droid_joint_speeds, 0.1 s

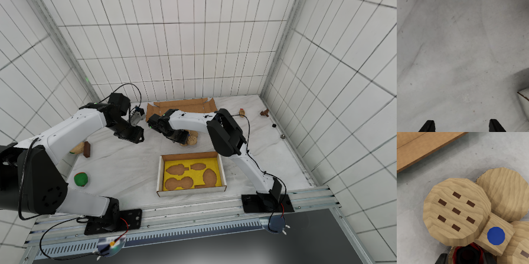R joints 59 138 117 -65 32 82, 362 25 38, 45 -27 -85, -50 -86 1, 30. L joints -12 80 64 -53 5 12, 302 225 135, 32 -15 -94, -43 -90 0, 44. Camera -164 -1 675, 66 -7 -75, -11 -99 0

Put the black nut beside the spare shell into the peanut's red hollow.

[0.02, -0.01, 0.05, -0.08, 0.01, 0.02, 0.62, 0.00, 0.00, 0.00, 0.00, 0.00, 0.00, 0.51]
